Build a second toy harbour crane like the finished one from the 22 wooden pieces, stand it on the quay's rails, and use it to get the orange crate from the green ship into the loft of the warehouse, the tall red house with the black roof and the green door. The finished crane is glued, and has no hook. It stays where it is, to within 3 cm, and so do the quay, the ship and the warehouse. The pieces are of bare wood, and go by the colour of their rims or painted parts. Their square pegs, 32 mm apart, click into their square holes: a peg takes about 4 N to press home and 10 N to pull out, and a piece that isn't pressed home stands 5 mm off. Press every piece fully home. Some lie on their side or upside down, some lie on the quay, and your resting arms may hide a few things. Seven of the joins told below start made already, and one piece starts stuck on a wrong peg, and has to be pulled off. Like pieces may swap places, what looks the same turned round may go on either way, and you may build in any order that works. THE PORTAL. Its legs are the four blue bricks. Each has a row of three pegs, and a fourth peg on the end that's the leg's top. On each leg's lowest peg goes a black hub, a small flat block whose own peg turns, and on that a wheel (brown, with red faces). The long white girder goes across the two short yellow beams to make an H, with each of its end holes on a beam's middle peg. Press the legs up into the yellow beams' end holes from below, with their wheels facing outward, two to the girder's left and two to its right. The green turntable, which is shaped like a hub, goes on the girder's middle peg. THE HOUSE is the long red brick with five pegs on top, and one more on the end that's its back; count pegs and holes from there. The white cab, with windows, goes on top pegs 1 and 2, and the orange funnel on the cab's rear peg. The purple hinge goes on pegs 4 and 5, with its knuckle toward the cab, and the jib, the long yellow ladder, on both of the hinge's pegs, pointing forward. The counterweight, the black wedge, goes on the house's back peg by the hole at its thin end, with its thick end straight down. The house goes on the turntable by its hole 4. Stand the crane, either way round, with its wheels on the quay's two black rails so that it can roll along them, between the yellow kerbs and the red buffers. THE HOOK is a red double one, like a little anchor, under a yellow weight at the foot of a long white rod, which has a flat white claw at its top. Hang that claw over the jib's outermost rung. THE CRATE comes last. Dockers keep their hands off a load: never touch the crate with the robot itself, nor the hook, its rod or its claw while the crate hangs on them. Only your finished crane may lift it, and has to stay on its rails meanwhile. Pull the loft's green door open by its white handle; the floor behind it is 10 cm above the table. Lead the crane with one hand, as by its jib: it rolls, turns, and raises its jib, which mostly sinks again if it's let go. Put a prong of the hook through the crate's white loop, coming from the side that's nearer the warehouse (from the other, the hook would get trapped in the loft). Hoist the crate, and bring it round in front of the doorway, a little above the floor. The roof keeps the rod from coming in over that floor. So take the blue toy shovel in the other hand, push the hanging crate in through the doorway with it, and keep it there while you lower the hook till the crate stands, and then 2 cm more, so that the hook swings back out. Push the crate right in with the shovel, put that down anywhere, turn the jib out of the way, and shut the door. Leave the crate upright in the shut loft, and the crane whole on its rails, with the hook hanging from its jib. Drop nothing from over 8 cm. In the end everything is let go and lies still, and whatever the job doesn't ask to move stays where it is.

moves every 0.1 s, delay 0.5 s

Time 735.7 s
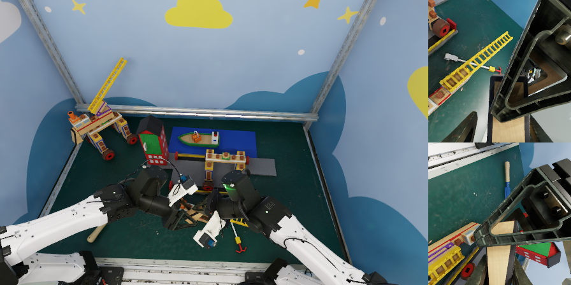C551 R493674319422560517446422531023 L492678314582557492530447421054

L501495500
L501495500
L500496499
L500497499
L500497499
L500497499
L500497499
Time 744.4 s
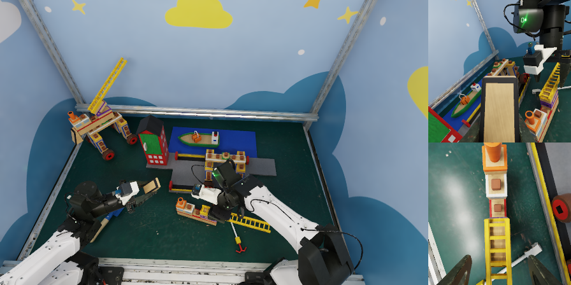C551 R507703331460591511530501595062 L459673338590506544540532414031

R501504500
R501504500
R501503500
hold
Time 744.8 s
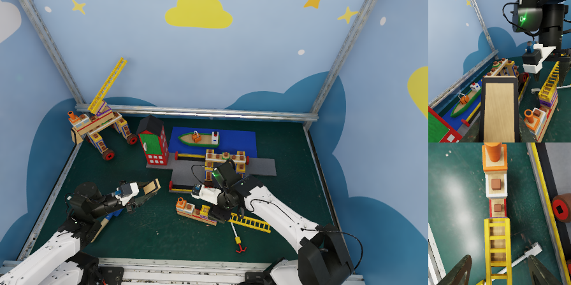C551 R507703331460591511530501595062 L459673337590506544540532414031

hold
hold
R497510500502499500500
R493520501
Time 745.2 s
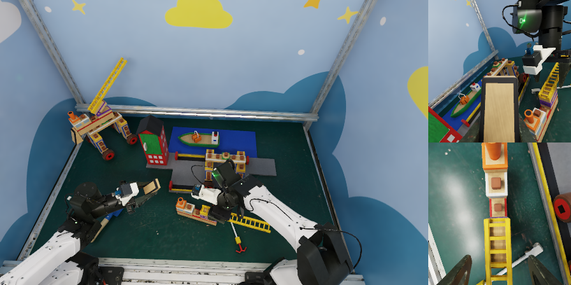C551 R507704331461592510530502595062 L459673337590506544540532414031

R491526501
R490523505
R490516507504501501500
R490511508504502502500
R491509508503502502500
R493507507502502502500
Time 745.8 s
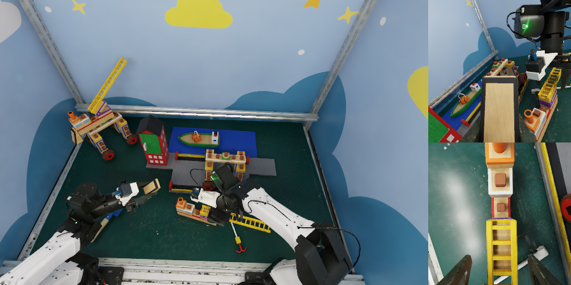C551 R507708330462592509528502596062 L459673337590506544540531414031

R494506506
R494506505
R495507504
R495507504
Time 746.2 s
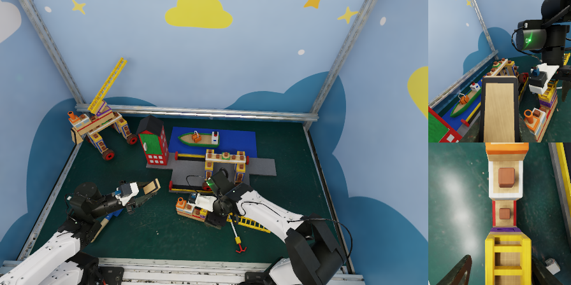C551 R504715330462592510527501596062 L459673337590506544540531414031

R497504503
R497501503
R499500503
hold
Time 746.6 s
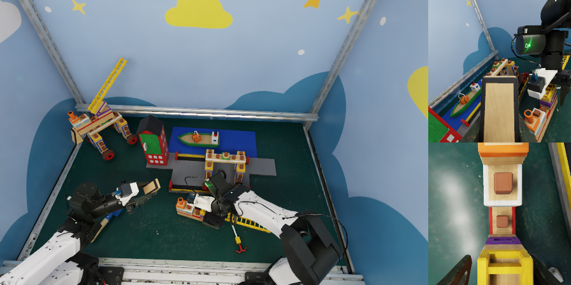C551 R503718331461592511527500596062 L459673337590506544540531414031

hold
hold
R500500501500502500460
R500500501500502499460
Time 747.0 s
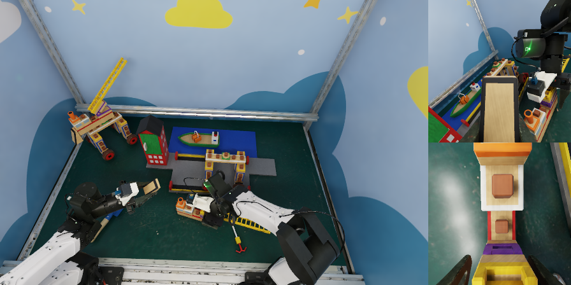C551 R502719332461591511527500596062 L459673337590506544540531414031

R500500500500501500460
R501503497498500499469
R501503497498500499469
R501503497498500499469
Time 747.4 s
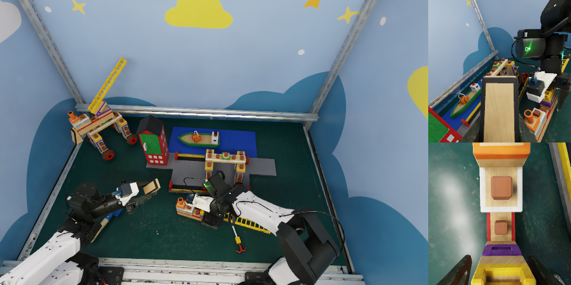C551 R502719332461591512528500596052 L459673337590506544540531414031

R501503497
R501503497
R501503497
R501503497
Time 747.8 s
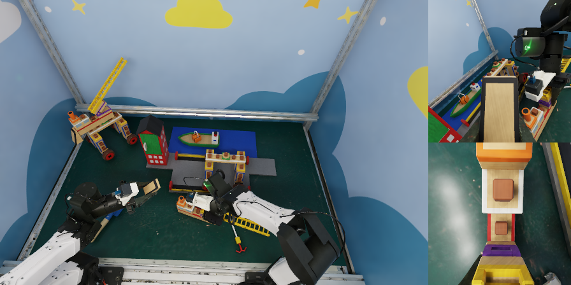C551 R502718333461591513529498596032 L459673337590506544540531414031

R501503497
R501502497
R501502497
R501502497
R501502497
R501503497
R501502497
R501502497
R501502497
R502490497
R504478497
R506464499501496502490
R506450503504493507490
R505444507509488512490
R502441511513484517490
R500444512516480518490
R499447510516478518490
R498447511517477518490
R498445511518477519490
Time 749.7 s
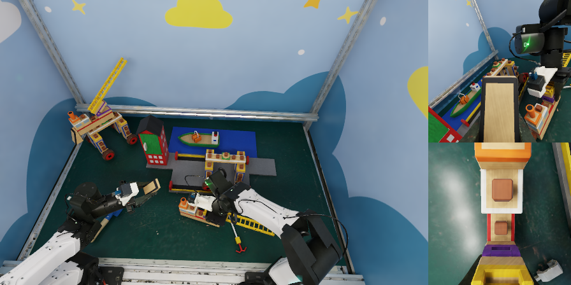C551 R505715330464593508528502596032 L459673337590506544540531414031

R499443511520477519490 L507499494501499503490
R500441510520476519490 L514498488502499506490
R500441509520477518490 L518497484503498509490
R500443507518478517490 L516498489503496510490
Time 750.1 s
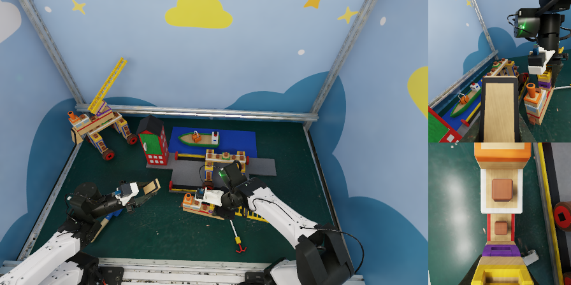C551 R509706333453588510515497599031 L459673337590506544540531414031

R500449504516481515490 L511497496503493510490
R498459500512485513490 L505498502503493508490
R497465499510487511490 L503497504503493507490
R497468500508489510490 L502495504503494506490
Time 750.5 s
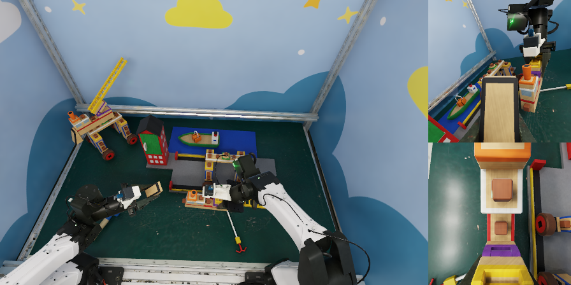C551 R512697336442581510500487599031 L462673333591507541537533413031

R498467502508491510490 L505491501504495505490
R498467503508492510490 L504489500504496503490
R498468502508493510490 L503489501504496503490
R498469502507493510490 L503489501504496503490
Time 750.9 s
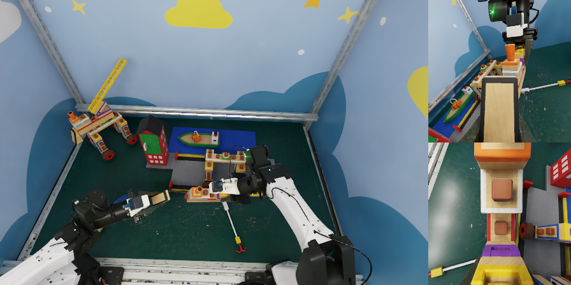C551 R514688339435575510488477597031 L467674328590513542534538414031

R498469502507493510490 L504487501505496503490
R497471501507494510490 L503487502504497502490
R496474499506495509490 L500488504504497501490
R495476498506496508490 L499488505504497500490
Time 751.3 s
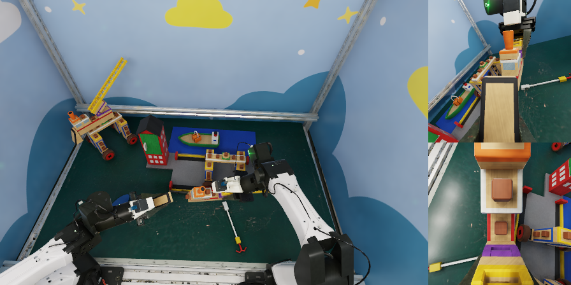C551 R515685339432573507482474595031 L468674327589517543534540415031

R495476499506497508490 L499488504504498500490
R495476501506498508490 L500488504504498500490
R495476501505498508490 L500488503503498499490
R495476501506498508490 L500488503503498499490
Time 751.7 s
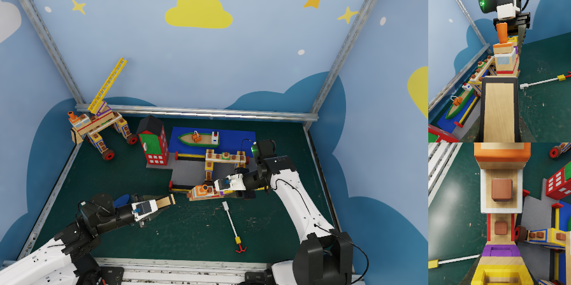C551 R516683340430571506480472594031 L470674326588519544534541415031

R495476501506498507490 L500488502503499499490
R495476501506498507490 L500488502503499499490
R495476501506498507490 L500488502503499499490
R495476501506498507490 L500489503503499500490
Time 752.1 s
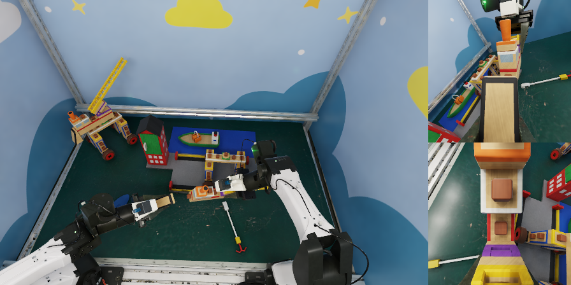C551 R516683340430571505479472594031 L470674326587519545534542416031

R495476501506498507490 L500489503503499500490
R496479500505498507490 L500489503503499500490
R497485499504498505490 L500488503503499499490
R499490498502499503490 L500488503503499499490
R499493498 L500489503503499499490
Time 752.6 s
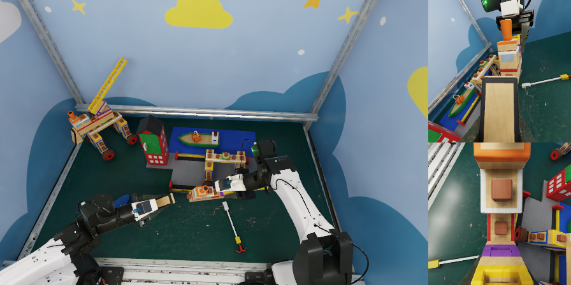C551 R516683340429571505479472594031 L469674326587519546535542416031

R500494499 L500491503503499499490
R500495499 L500491503503499499490
R500495499 L500491503503499499490
R500495499 L501491502503499499490
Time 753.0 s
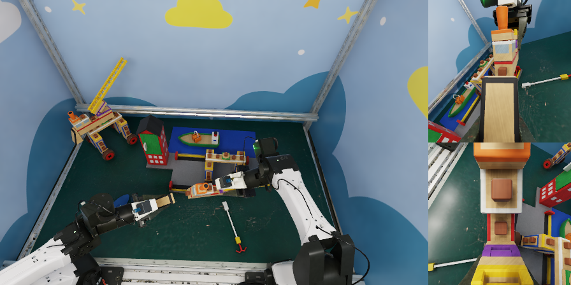C551 R515679340426567507479468592031 L469674326587519546535542416031

R500495499 L501491502503499499490
R500495499 L500491502
R500496499 L500490502
R500496500 L501491502
R500498500 L501491502
L501491502
L500491502
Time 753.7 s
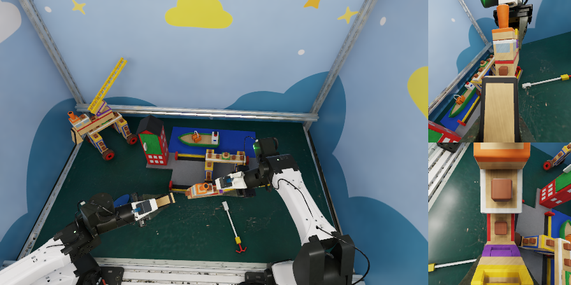C551 R515678340426567506479468592031 L469674326587519546535542416031

L500491502
L500491502
L501492502
L501492502
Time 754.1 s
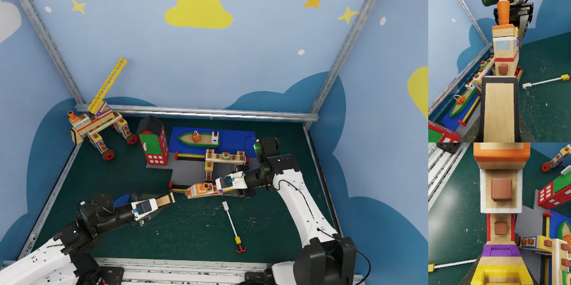C551 R515677340425566507479467592031 L469674326587519546535543417031

L500491502
L500491502
L500491502
L501492502
L501492502
L500492502
L500491502
L500491502
L500492502
L501492502
L501492502
L500492502
L500491502
L500491502
L500492502
L501492502
L501492502
L500492502
L500491502
L500491502
L500492502
L501492502
L507493503
L512494505502498499490
L516493505502498498490
L515493508502497498490
L512490509502497497490
L508487507502497496490
L507485506502497495490
L508486505502498495490
L510489506501498495490
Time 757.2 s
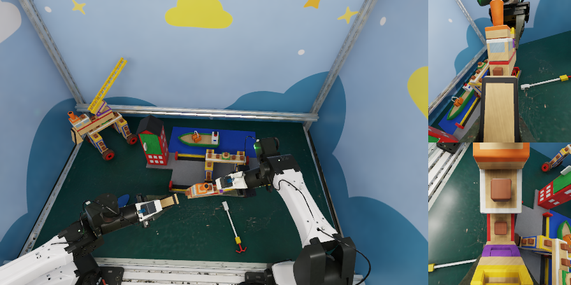C551 R515677340425566507479467592031 L473675326587520545533543416031

L510491506501498496490
L508489505501498495490
L505487504502498495490
L503486504502498495490
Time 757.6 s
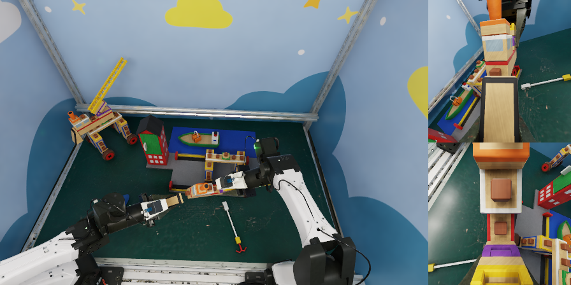C551 R515677340425566507479467592031 L475676327586522546534543417031

L503487503501498496490
L503489502501499496490
L503489502501499496490
L502490502501499497490
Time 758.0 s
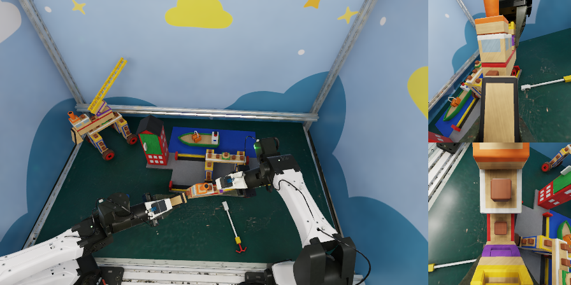C551 R515677340425566507479467592031 L478677328586522547535543417031

L502491502500499497490
L502492502500499497490
L502491502500499497490
L502491502500499497490
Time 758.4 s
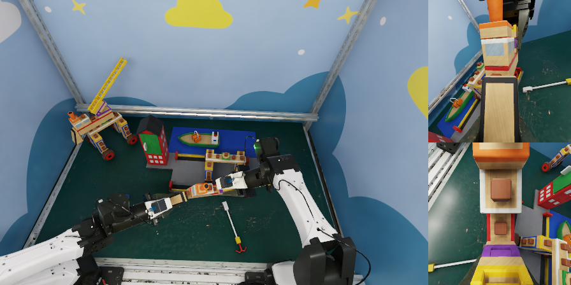C551 R515677340425566507479467592031 L478676328585520548536543417031

L502491502500499497490
L502491502500499497490
L502492502500499497490
L502493501
L502496501
L501497501
L501497501
L501496501
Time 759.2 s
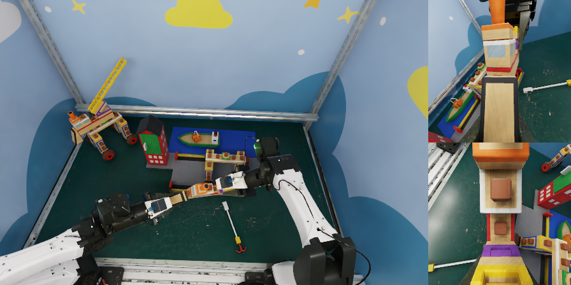C551 R515677340425566507479467592031 L478675329585520548537543417031

L501496501
L501496501
L501496501
L501496501
L501497500
L500498500
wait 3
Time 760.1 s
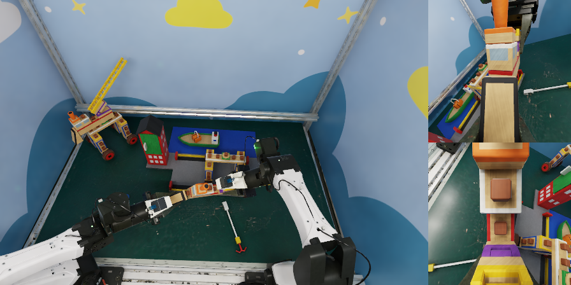C551 R515677340425566507479467592031 L478675329585519548537542417031

L503500500500501500490
L506500501
L509500501499502501490
L510500501
L507499501500502501490
L504500500
hold
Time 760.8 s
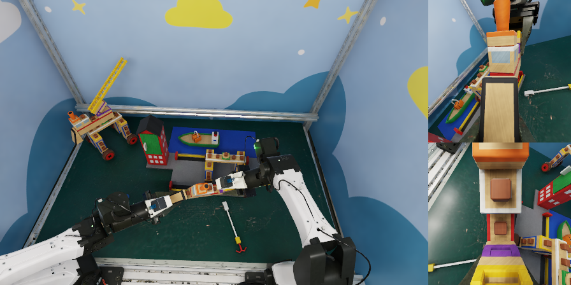C551 R515677340425566507479466592031 L479674329586518549538542418031

L499501500
L497502500500499501490
L497501500
L498502500
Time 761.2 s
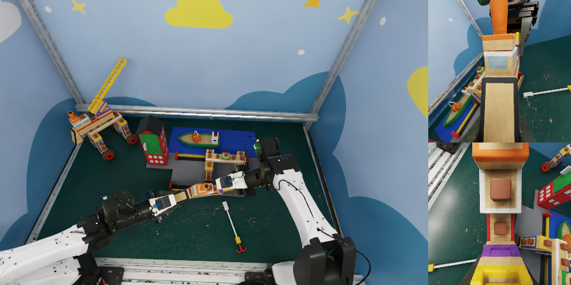C551 R515677340425566507479466592031 L481674330586519547536542417031

L498502499
L498501499
L498502499
L498502499
L498502499
L498502499
L498501499
L498502499
L498502499
L498503500
L498504500
L495501498501499501490
L493498497502498501490
L492497497502497501490
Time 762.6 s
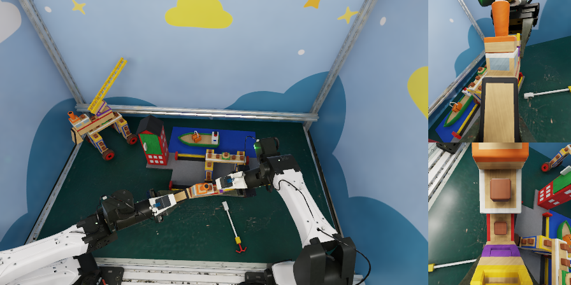C551 R515677340425566507479466592031 L481673330586519548537542417031

L494502497
L496508498500499503490
L497514499499499503490
L497516499499500503490
L498517500499500503490
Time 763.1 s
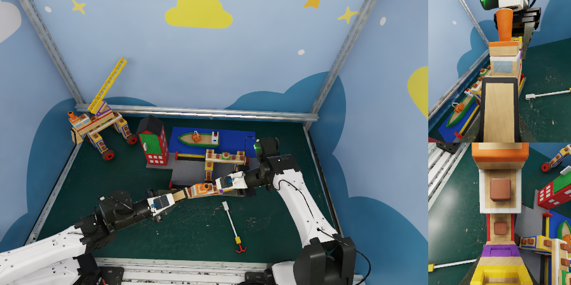C551 R515677340425566507479466592031 L480671330586516549538543418031

L500516500499500503490
L502514500
L502514501
L502513500
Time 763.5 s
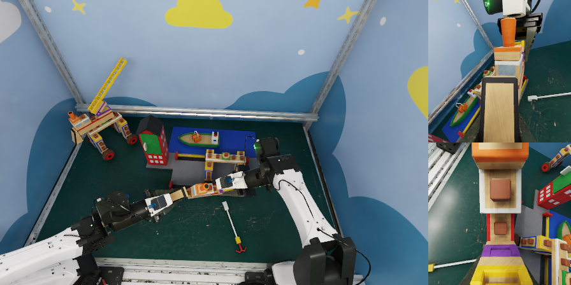C551 R515677340425566507479466592031 L479670329585515550540544419031

L500512500
L500511499
L500511499
L499512499
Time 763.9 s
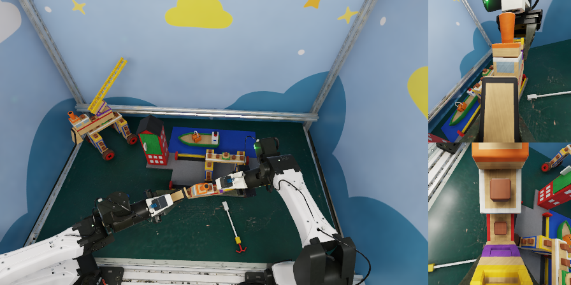C551 R515677340425566507479466592031 L480671329585516550540543419031

L499512499
L499512499
L499512499
L499512499
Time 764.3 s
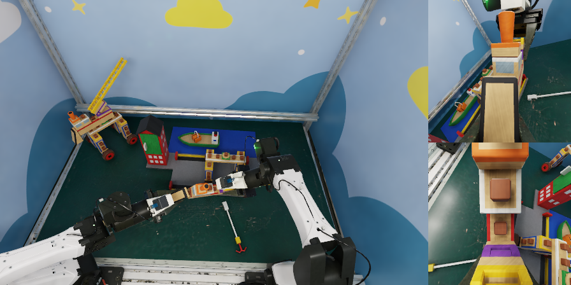C551 R515677340425566507479466592031 L480671330585516550540544419031

L500511500
L500508500
L500503500
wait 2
L503502502
L507503504
